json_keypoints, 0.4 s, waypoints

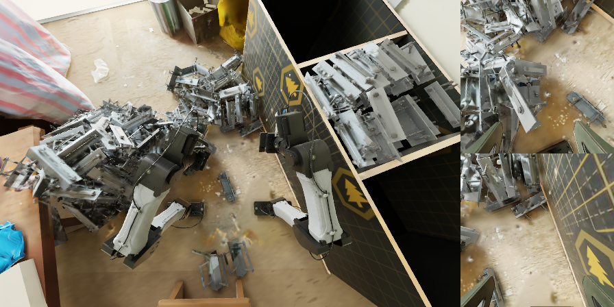R 273 -174 319, 48 0 -88, 0 -100 0, 92. L 233 125 313, 46 -13 -88, -45 -88 -11, 73. Camera 68 6 887, 26 -2 -97, -1 -100 1
{"right": {"points": [214.8, -173.8, 424.6, 272.7, -117.4, 319.6, 272.8, -229.6, 319.3]}, "left": {"points": [177.8, 139.8, 419.1, 211.5, 83.5, 308.4, 253.6, 165.6, 318.4]}}

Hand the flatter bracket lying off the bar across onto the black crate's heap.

{"left": {"points": [132.5, 110.7, 407.6, 136.1, 49.1, 294.8, 214.9, 94.9, 310.2]}}
